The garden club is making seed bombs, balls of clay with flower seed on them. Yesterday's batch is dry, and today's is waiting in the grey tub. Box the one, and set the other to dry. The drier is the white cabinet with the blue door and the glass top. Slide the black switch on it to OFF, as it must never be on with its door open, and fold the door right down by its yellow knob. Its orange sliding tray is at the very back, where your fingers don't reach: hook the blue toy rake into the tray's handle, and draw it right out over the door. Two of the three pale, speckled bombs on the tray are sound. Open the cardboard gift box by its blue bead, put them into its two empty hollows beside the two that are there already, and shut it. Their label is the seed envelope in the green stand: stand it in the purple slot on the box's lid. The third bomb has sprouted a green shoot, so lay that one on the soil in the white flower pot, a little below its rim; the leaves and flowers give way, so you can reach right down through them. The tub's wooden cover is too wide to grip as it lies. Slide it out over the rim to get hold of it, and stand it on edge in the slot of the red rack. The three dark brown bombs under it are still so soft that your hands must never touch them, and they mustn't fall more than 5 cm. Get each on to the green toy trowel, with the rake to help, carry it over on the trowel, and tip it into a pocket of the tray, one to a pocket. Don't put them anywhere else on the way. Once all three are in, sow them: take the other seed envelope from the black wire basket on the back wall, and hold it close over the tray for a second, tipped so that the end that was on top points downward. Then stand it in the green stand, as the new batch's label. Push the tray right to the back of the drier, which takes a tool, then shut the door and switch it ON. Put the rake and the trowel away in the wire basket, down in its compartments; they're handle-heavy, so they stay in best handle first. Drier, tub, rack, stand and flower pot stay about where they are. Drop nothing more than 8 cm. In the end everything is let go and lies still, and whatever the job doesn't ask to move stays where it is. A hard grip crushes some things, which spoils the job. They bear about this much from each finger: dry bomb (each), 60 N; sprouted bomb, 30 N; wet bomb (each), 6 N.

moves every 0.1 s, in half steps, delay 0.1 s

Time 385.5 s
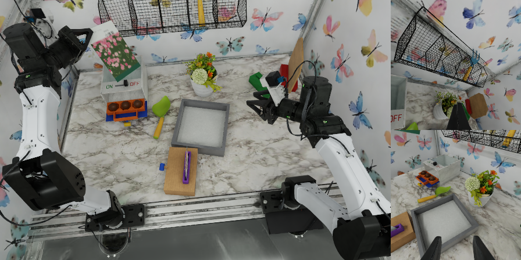C560 R542650367427535559563501577039 L421613400542514590563424483000

L512526435443506448500
L512520439445504447500
L511522443445502447500
L508528453445500445500
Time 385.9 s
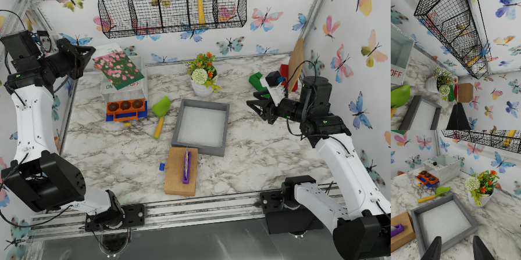C560 R542650367427535559563501577039 L421622393547532582541409511000

L508536461443498444500
L503544468441496442500
L503542472441496442500
L502540476443494442500
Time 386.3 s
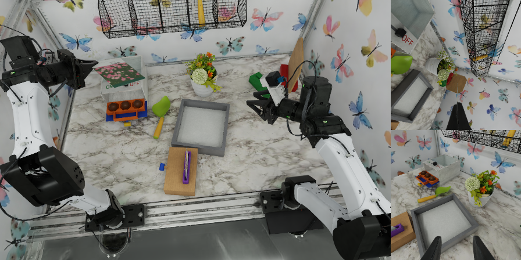C560 R542650367427535559563501577039 L420632388553543573516410541000

L504538478445492441500
L504540482445490441500
L501540486445488441500
L499544492445486441500
